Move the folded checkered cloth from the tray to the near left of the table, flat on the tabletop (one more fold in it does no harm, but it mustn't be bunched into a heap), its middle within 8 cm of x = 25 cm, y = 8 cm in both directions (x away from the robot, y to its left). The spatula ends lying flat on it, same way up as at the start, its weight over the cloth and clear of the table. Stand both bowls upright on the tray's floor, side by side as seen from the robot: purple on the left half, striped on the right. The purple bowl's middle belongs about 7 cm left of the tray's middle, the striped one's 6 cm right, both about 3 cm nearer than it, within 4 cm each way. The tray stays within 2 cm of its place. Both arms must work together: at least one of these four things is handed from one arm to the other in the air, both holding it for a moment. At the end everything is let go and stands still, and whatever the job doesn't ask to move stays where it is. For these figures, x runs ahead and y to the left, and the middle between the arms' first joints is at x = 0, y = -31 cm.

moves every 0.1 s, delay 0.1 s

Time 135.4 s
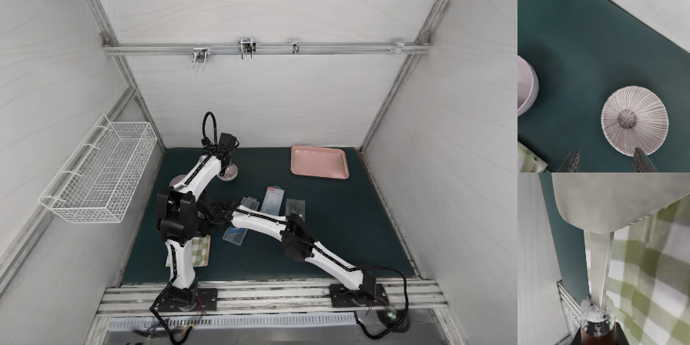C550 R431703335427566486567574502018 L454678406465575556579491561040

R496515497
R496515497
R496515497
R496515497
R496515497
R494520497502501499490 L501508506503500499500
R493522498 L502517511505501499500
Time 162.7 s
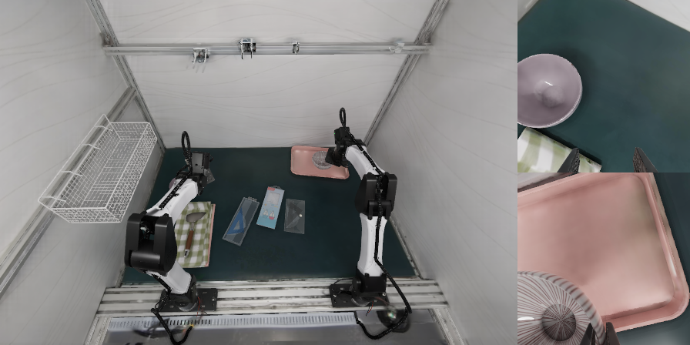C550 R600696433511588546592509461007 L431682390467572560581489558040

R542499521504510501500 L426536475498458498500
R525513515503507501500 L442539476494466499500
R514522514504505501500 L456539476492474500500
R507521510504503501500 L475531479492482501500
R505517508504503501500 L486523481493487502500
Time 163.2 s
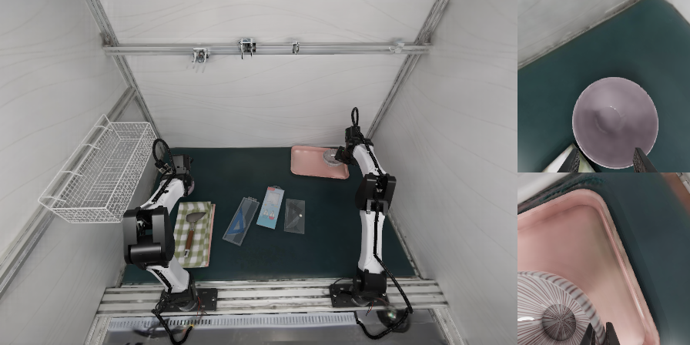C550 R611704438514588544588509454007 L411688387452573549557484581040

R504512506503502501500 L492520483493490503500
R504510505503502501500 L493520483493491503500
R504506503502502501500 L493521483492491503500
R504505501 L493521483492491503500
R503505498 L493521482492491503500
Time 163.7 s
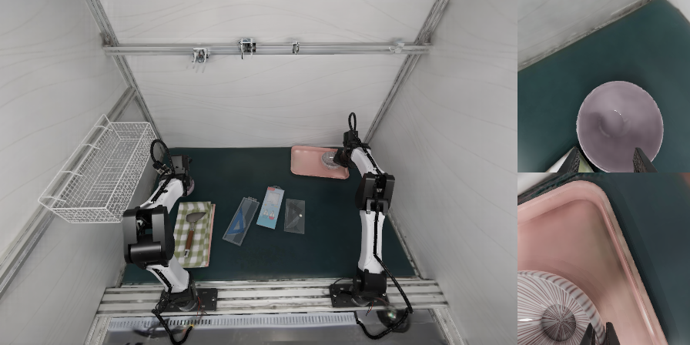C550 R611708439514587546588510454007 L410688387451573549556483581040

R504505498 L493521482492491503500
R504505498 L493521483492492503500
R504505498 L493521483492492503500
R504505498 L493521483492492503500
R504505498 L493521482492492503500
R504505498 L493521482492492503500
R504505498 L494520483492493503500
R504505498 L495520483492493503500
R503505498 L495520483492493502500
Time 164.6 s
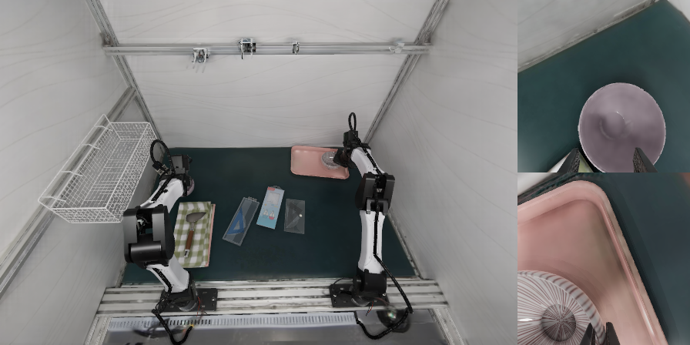C550 R611708439514587546588510454007 L409688387450572548554483582040

R501505498 L496520483492494502500
R501505499 L496519483492494502500
R501504499 L496519483492494502500
R502504499 L496519483492494502500
R502504499 L496519483492494502500
R502504499 L496519483492495502500
R502504499 L496519483492495503500
R501504499 L496519483492495503500
R502504499 L496518484492495502500
R501504499 L496518484492495502500
R501504499 L496518484492495502500
R501504499 L496517484492495503500
R502504499 L496518484492495503500
R502504499 L496517484492495502500
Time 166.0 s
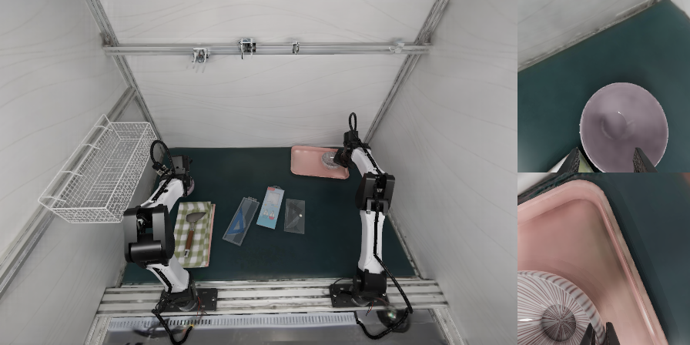C550 R611708439513588546588511453007 L409688387450573547554483583040

R501504499 L496517484492495502500
R501504499 L496518484492495502500
R501504499 L496518484492495502500
R501504499 L496518484492495502500
R501504499 L496517484492495502500
R500500500500500500500 L500500500500500500500
L500500500
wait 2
L499501497
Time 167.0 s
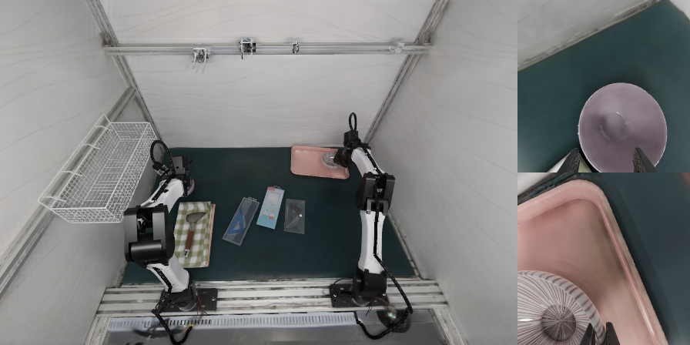C550 R611708439513588546588511453007 L409688387450572548554483583040

L499502496
L499502496
L500502496
L500502496
R500500500500500500535 L497508492496497501500
R500500500500500500535 L494515488494494502500
R500499500500500500521 L490527488493493503500
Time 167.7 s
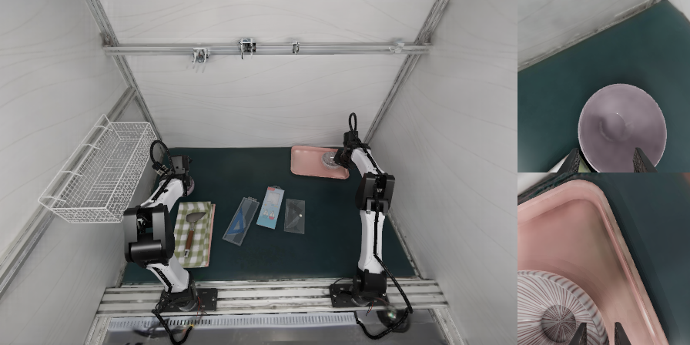C550 R611709439513588546587512453040 L409688387450572548553483583040

R500496500 L486538487491492504500
R500495500 L484545493492493503500
R500495500 L483542500495495502500
R500482500503499499500 L483533504498496502500
R501470501505499498500 L485527503499497502500
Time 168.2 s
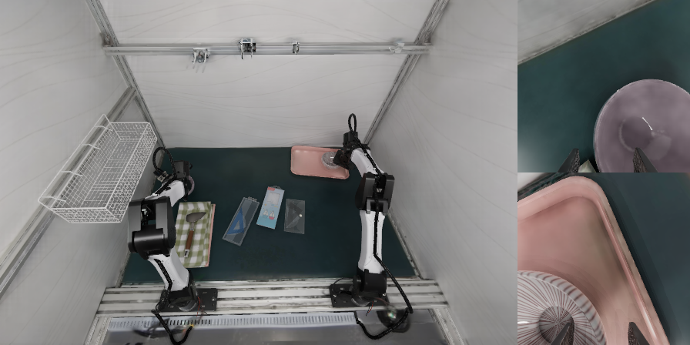C550 R611710439513588546587512452041 L404702386447575539549489586040

R500452501508499497500 L490522500499498502500
R499432502512499496500 L495520497498499501500
R489420495513496496500 L498517495497499501500
R480415488513493497500 L499515495497499501500
R460425474508487498500 L499514494496499501500
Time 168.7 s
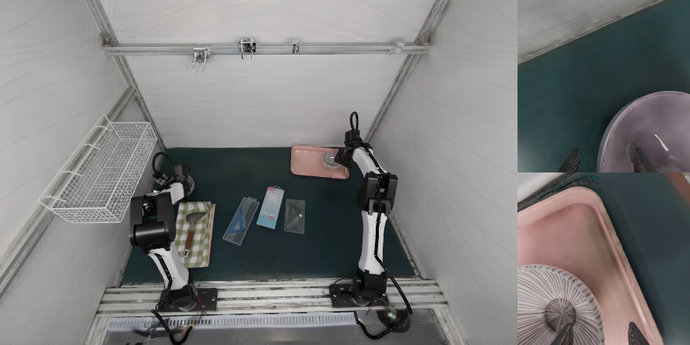C550 R611700436515586550587512453041 L402706387446574540548488587040

R443439463503482499500 L500513493496499501500
R433451453499479499500 L500507493496499501500
R430457449497479500500 L500500493496499501500
R430460449496480501500 L499500493496499501500
R430461452496481501500 L499500493496499501500
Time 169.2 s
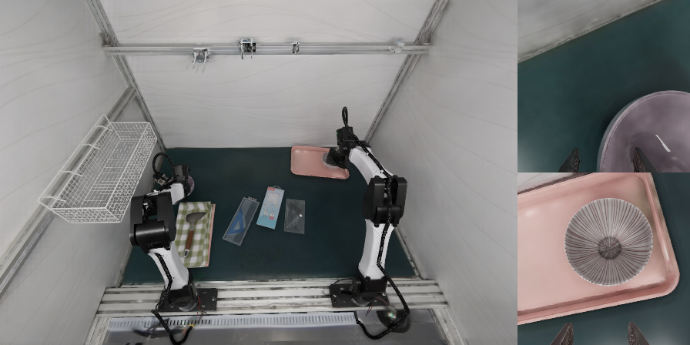C550 R587687420505587549596510472041 L402706387446574539548489587040

R427466458497481501500 L499499495497499501500
R424471462498482501500 L499499496497499501500
R426475470500484501500 L499498497
R430477476501486501500 L499498497
R446476483502490501500 L499497498
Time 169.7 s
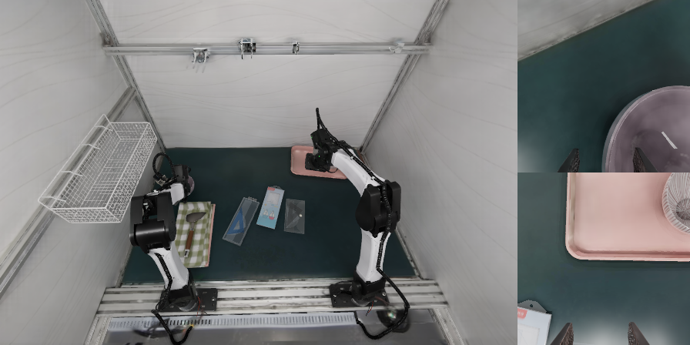C550 R556683407494589545599509495041 L402707386446575538548491587040

R460474491504493501500 L499498498
R480478497503496501500 L499497498
R493486498 L499497498
R499490498 L499497498
R499490497 L499497498
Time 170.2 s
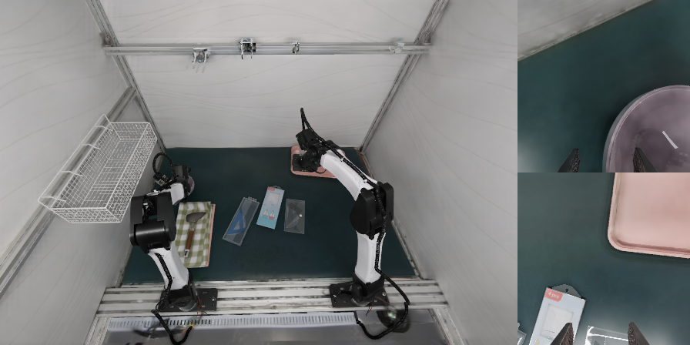C550 R546679405490588546599510502041 L402707386446575538548491587040

R499488498 L499497498
R499487498 L499497499
R499487498 L499498499
R499487498 L499498499
R499487498
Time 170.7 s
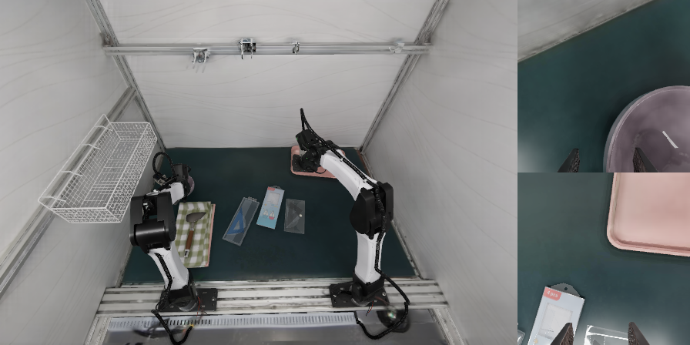C550 R546679405490588546599510501041 L402706386446576537548492587040

R499487498
R499487499
R499487499
R499487499
R499487499
R499487499
R499489499
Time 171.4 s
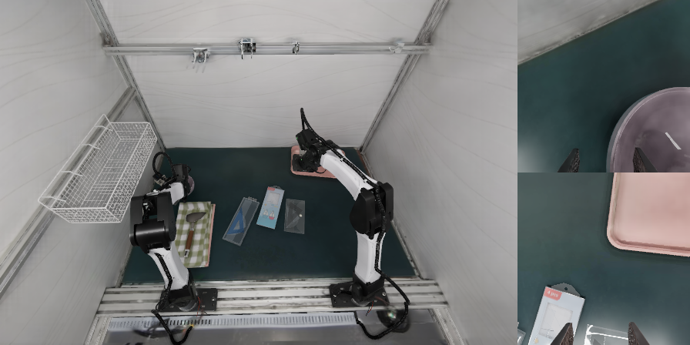C550 R546678405490588546599510502041 L402706385445575536548493588040

R499492498
R500495497
R499496498
R499495499
R499495499
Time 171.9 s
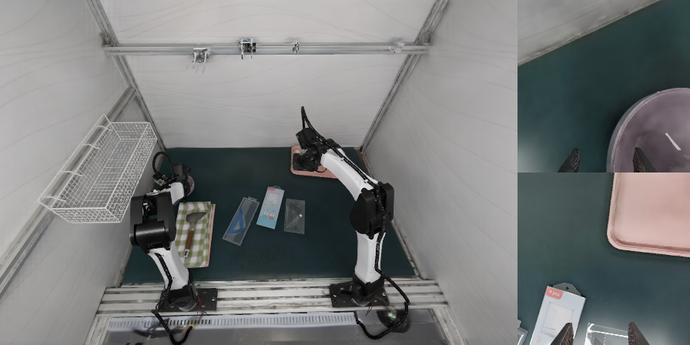C550 R547678405490588546599510502041 L402706385445575536548493588040

R499495499 L500500501501500500494
R499495499 L501500502500500500494
R499495499 L501500503501500500488
R499495499 L500500502500500500488
R499495499 L500502501500500500488
R499495499 L500502501500500500488
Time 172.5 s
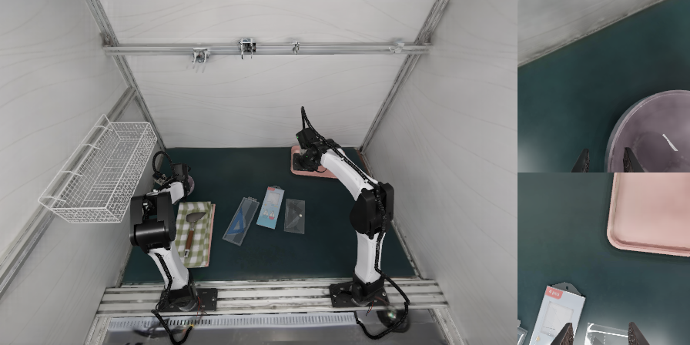C550 R547678405490588546599510502041 L401705386445575537548492588022

R499495499 L500503500500500500488
R499495499 L500503499500500500490
R499495499 L501495494497500499493
R499495499 L503487489495499499495
R499495499 L508472490495501499495
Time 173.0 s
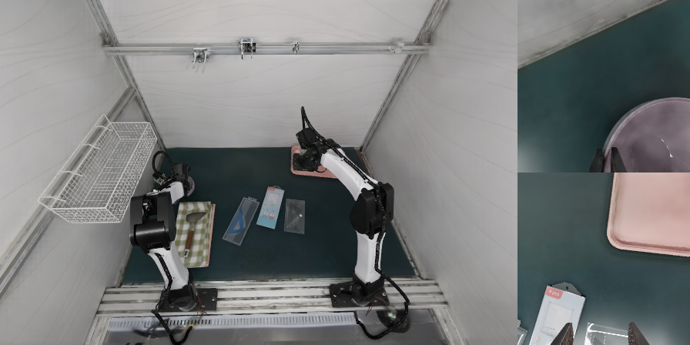C550 R547678405490588546599510502041 L401705385445576535547494588006

R499495499 L511457493497502499495
R499495500 L523445505503506500495
R500496500 L533443514506510500504
R500496500 L552457519506518500500
R500496500 L566471522505525499500
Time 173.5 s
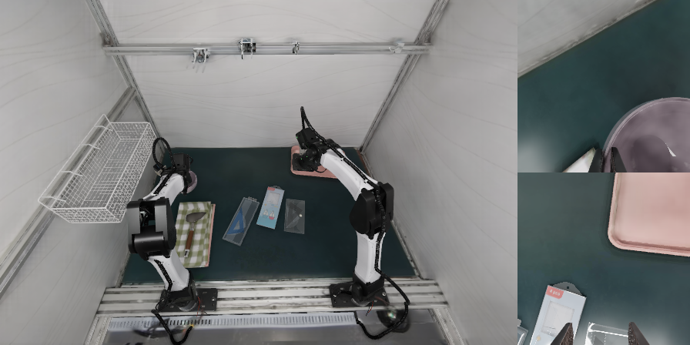C550 R546678405490588546599510502041 L411689386448576539555495583006

R500496500 L576483522503529499500
R500496500 L582487523503532498500
R500495500 L583486524504532498500
R500496500 L583484526505532497500
R500497500 L584484528505533496500
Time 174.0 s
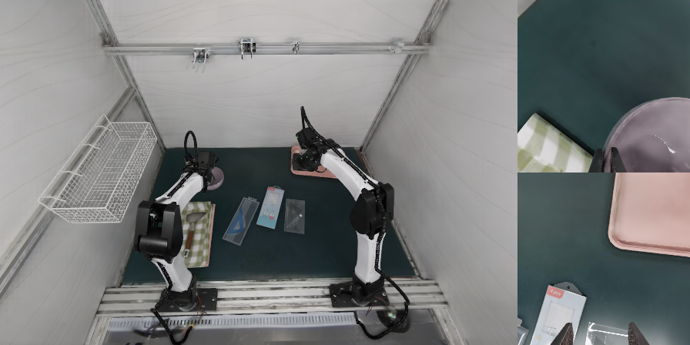C550 R546677405490588546599510502041 L442687392466577554583497556006

L586488529504533496500
L587494528503533497500
L589497527502533497500
L588498525502532496500
L586496525503531495500
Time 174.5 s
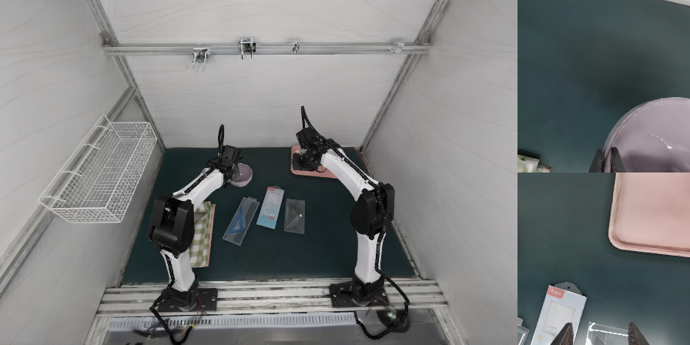C550 R546677405490588546599510502041 L474685401491578562598496519006

L579500522503528496500
L573503519502525496500
L568508517501522496500
L566509515501521496500
L565509514501520496500
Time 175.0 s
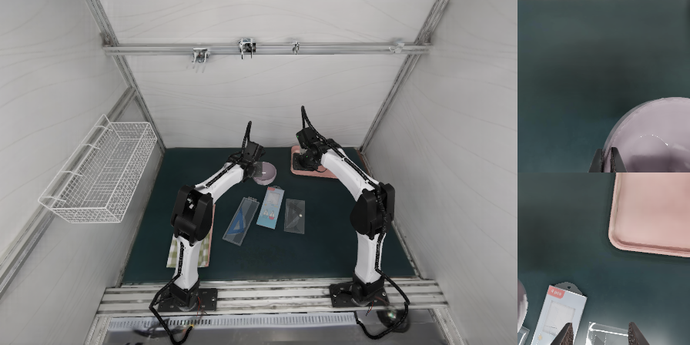C550 R546676405490588547599511502041 L499687408510578562599495490006

L565508513502519496500
L556505513502516495500
L547503511503513495500
L530500508502509495500
L519498506502506495500
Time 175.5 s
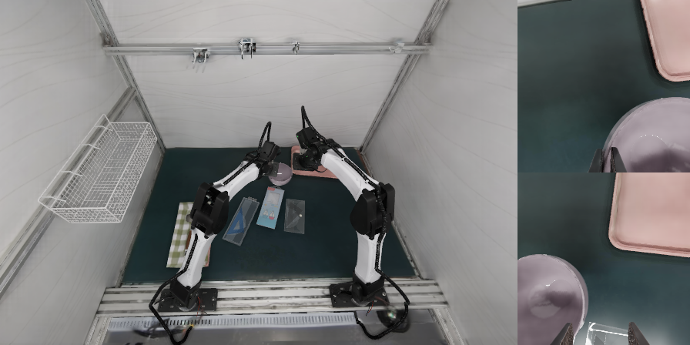C550 R546676405490588547599511502041 L517690412520577560597495475006

L513497504501504496500
L512497504502503496500
L512497505502503495500
L512498505502503495500
L513498504502504495500
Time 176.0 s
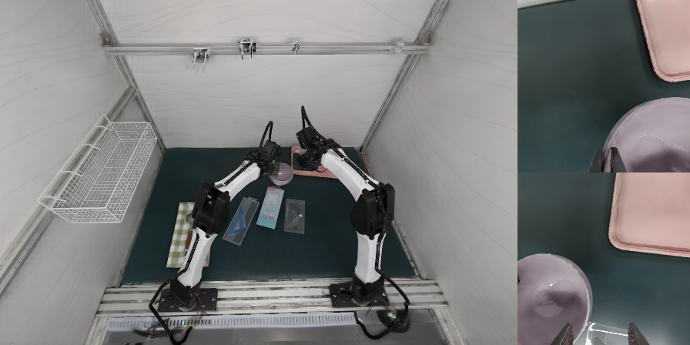C550 R546676405490588547599510502041 L517690412520577560597495474006

L513499504502504495500
L512498505502503495500
L512498505502503495500
L512498505502503495500
L512498505502503495500
L512498505502503495500
L511498505502503496500
L510497505502502496500
L507496504502502497500
L505495503502501498500
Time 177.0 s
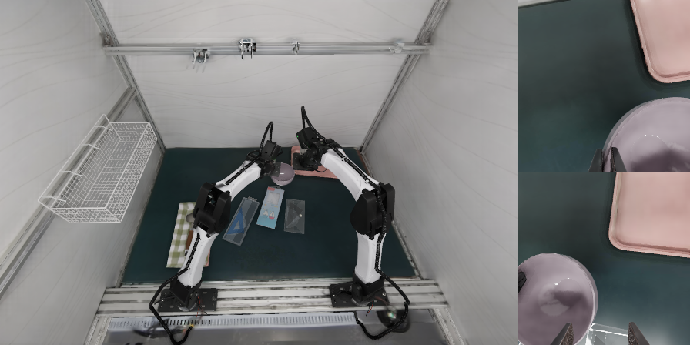C550 R546676405490588547599511502041 L519691413523577560596493473006

L504496502
L504496502
L504496502
L504496502
L504496502
L504496502
L503496502
L503497502
L503498501
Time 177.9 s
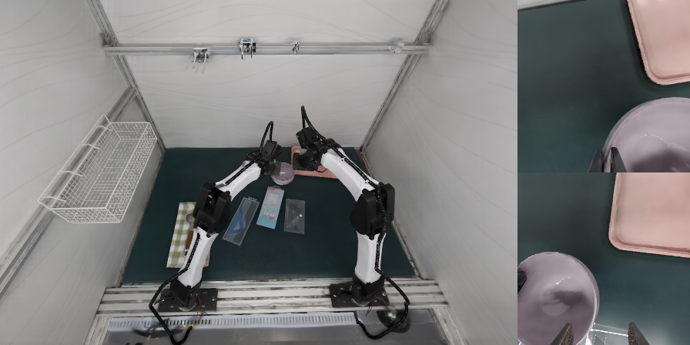C550 R546676405490588547599511502041 L519690413524576560596492472006

L503498501
L503498501
L503498501
L503498501
L503498501
L503498501
L503498501
L503498501
L502499501
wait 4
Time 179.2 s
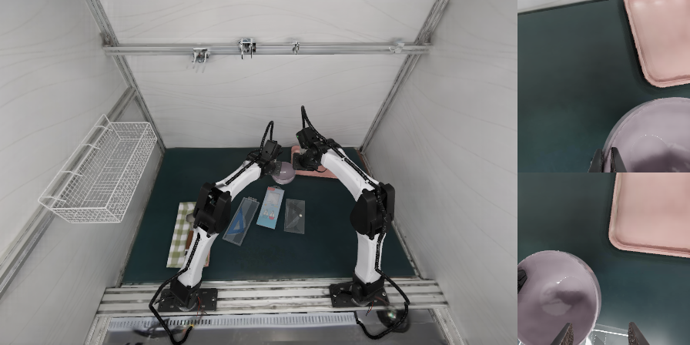C550 R546676405490588547599511502041 L520689414524575561596492472006

R498507504503501499500
R495514508505501499500
R493526510504501498500
R492536510
R494539511
R497544510498500499500
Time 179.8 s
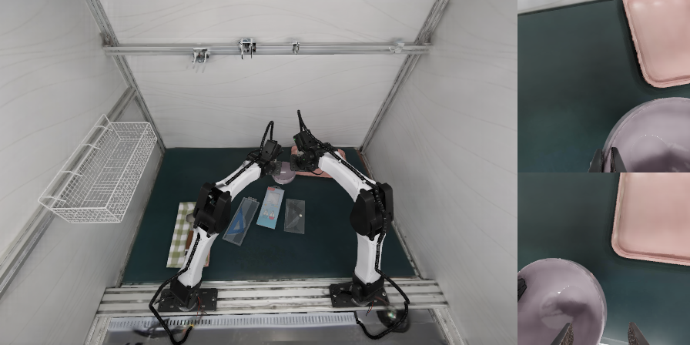C550 R544680407490585553599510503041 L520689414524575561596492472006

R499544506496500498500
R500543502495500498500
R502538499495501497500
R502533499495501498500
R502530499495500498500
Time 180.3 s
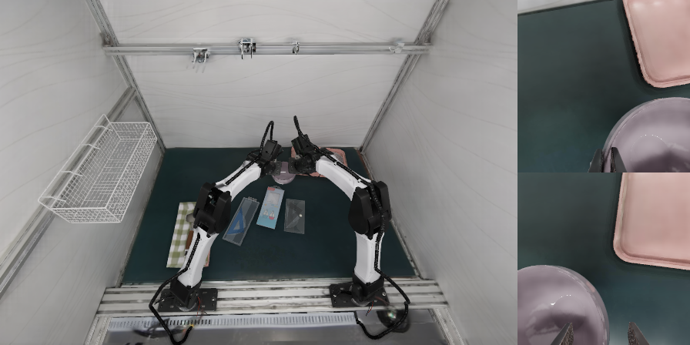C550 R543685409490584553600510503041 L520689414524575561596492472006

R502530498494500498500
R502524497494500497500
R502517496493500497500
R502517496494500497500
R502518497494500498500
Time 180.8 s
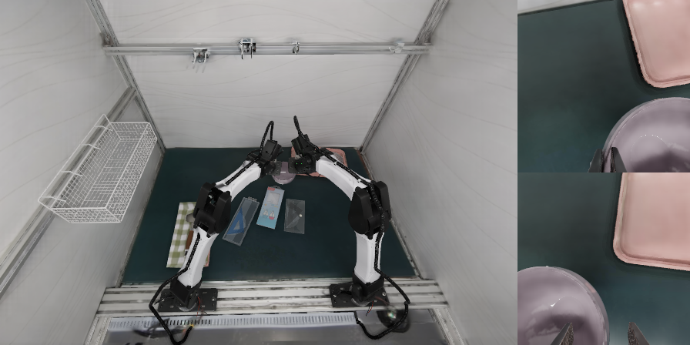C550 R543684409490584553599510503041 L520689414524575561596492472006

R502521497494500498500
R502521497494500498500
R502521497494500498500
R502521498495500498500
R501521498495500498500
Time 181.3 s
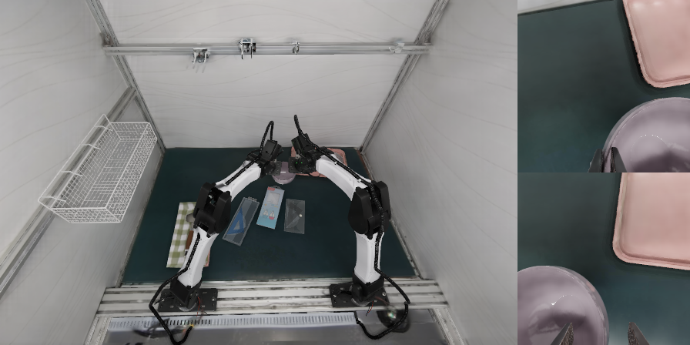C550 R543684409491585553600509503041 L520690414524576561596492472006

R501520498495500498500
R501520498495500498500
R502520498495500498500
R501520498495500498500
R501520498495500498500
R501520498495500498500
R501520498495500498500
R500500500500500500500
R500500500
R500498500
hold
R499503502
R499507503502500501500
R499515503
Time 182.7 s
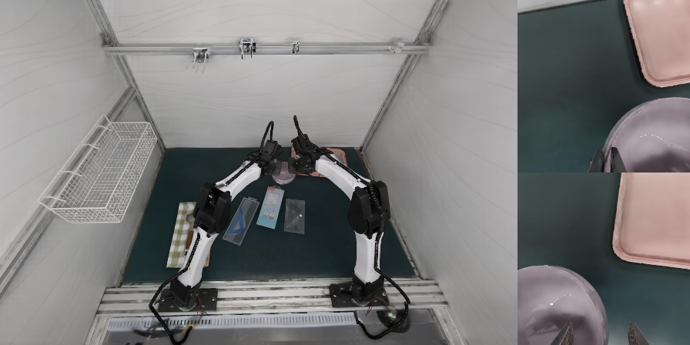C550 R543685409491585553600509503041 L520690414524576561596492472006

R500524501
R501523498
R501518499500500500500
R500512500
R500510500
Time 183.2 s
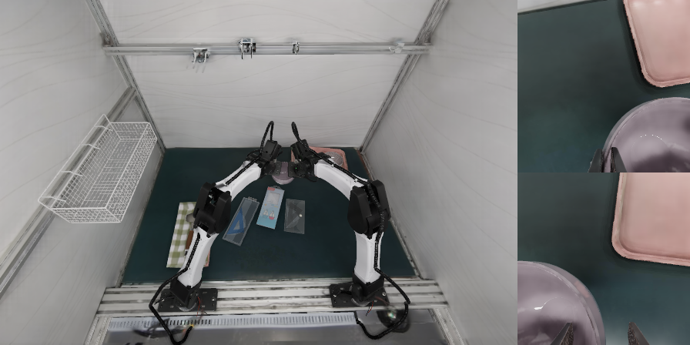C550 R543691409491585553600509503041 L520690414524576561596492472006

R501510499
R502509498499500499500
R501499499
R501491499
R501491499
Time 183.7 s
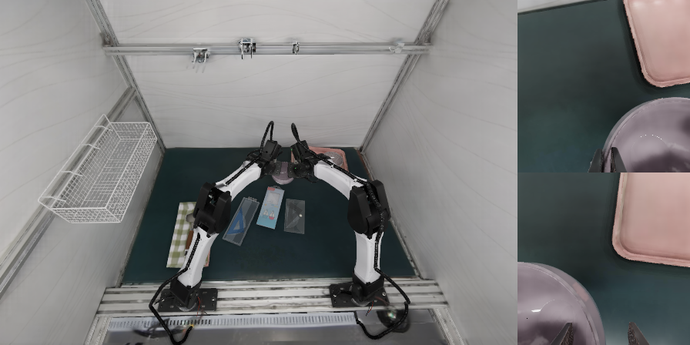C550 R544692409491585552600509503041 L520690414524576561596492472006

R501493499
R501499498
R502501497
R501501498
hold
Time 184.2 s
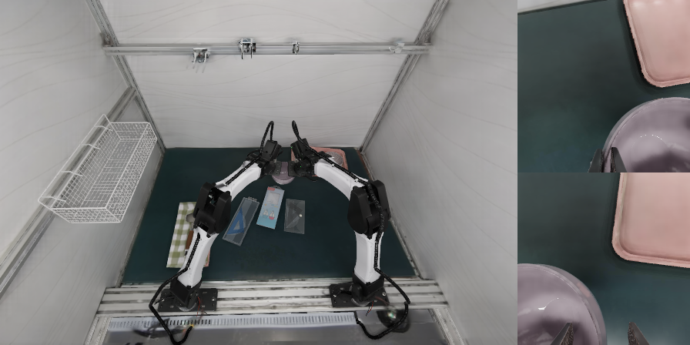C550 R544690409491585552600509503041 L520690414524576561596492472006

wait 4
R501501499500500500494
R500501499500500500494
R500501499500500500488
R500501499500500500488
R500500499500500500488
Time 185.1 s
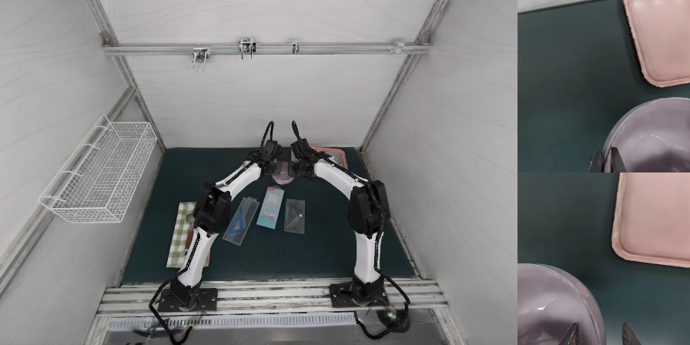C550 R544690409491585552600509503026 L520690414524576561596492472006

R500500499500500500488
R500500499500500500488
R500500499500500500490
R502500499500501500492
R503500500499501500494
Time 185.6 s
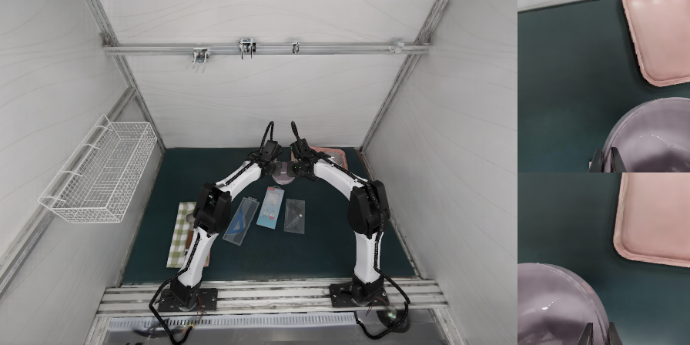C550 R543690409491585552600509503010 L520690413525576561595491471006

R502500500499501500495
R501500499499500501495
R500500500500499501504
hold
hold
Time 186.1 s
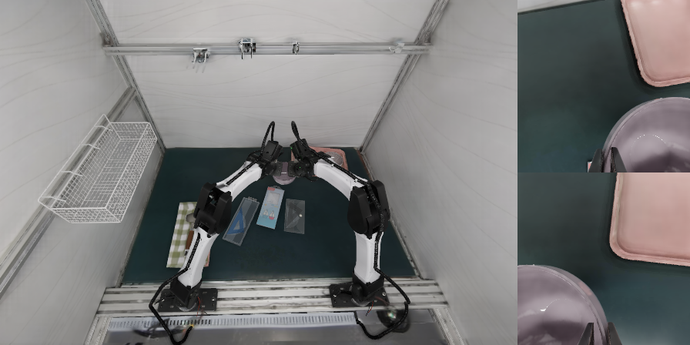C550 R544690408493585552600508501009 L521690413525575561596492472006

L500500499500501500536
L500500499500501500536
R499499500500499502504 L499500499500500500521
R498496502 L497502498
R497495503 L496503497
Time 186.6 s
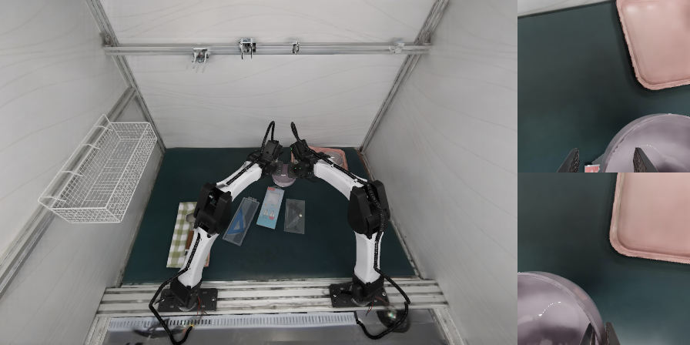C550 R544692408492586551600507503007 L522689414527574562595490470040

R497495503 L495503497
R498495503 L495503497
R498495503 L495502497
R498495503 L492491491498500502500
R498495503 L489480486498500503500
R498495503 L480462477500500503500
R498496503 L471445470502500502500
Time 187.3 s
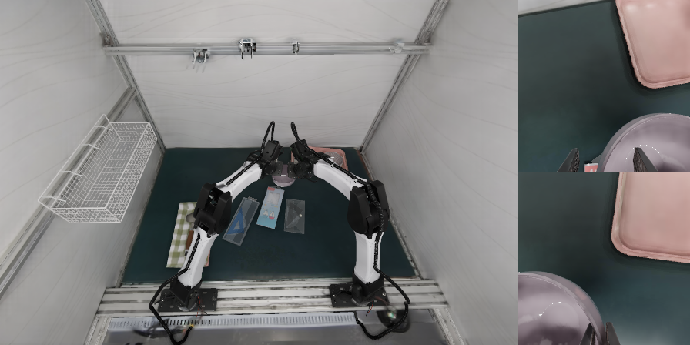C550 R544692407492586551600508503007 L521688412526575561595491470040

R508495508501505501500 L454446465505501503500
R518495514501510501500 L441457466507501504500
R533492525502517501500 L429478465505501506500
R546491535503523501500 L427490467505501507500
R555495541503526500500 L433494468504501506500
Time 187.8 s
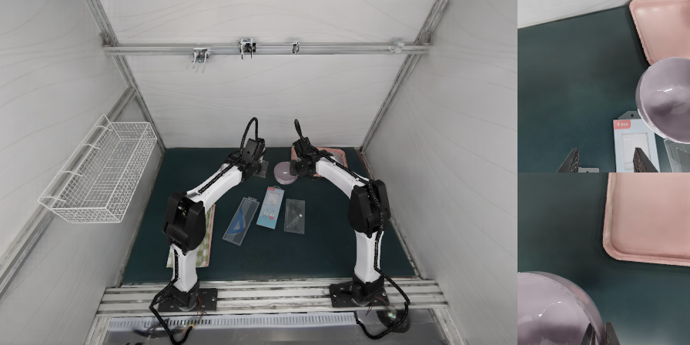C550 R550689413495585553599510493007 L498674398523573565595496470040

R558500541503527500500 L441493469504501505500
R557507538502525500500 L456490477503501504500
R555512536502524500500 L466492482502500503500
R549519532500521500500 L481495489
R543523530499518500500 L490500491
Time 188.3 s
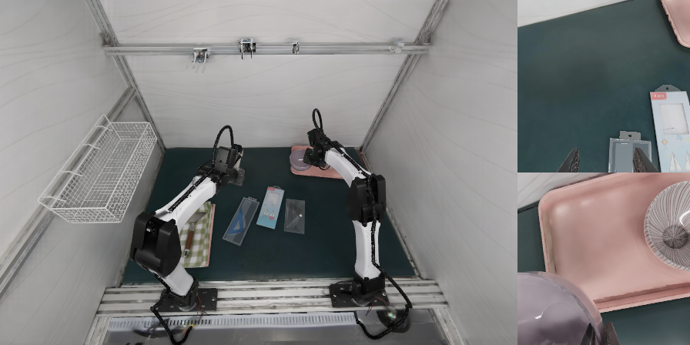C550 R571691429510584554593511465007 L480672389520571567596501472040

R529526524497512500500 L496500494
R519528519495508501500 L497500494
R510525513495505501500 L496500494
R505522508496503501500 L496500494
R504519503496503501500 L496500494
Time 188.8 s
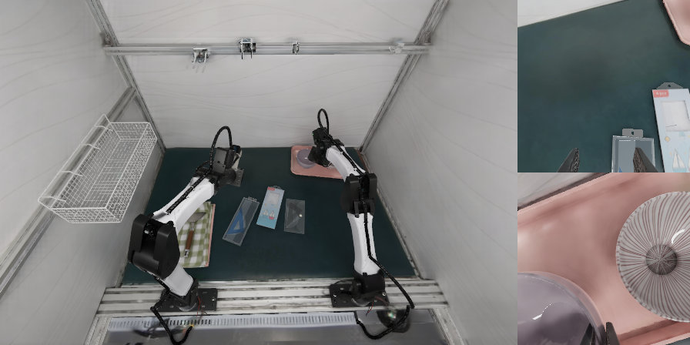C550 R578701437514586549589510456007 L480672389520571567596501471040

R504517502497503501500 L496500494
R505511504499503501500 L496500495
R505507503 L497500495
R505504503 L497500496
R504503503 L497501496
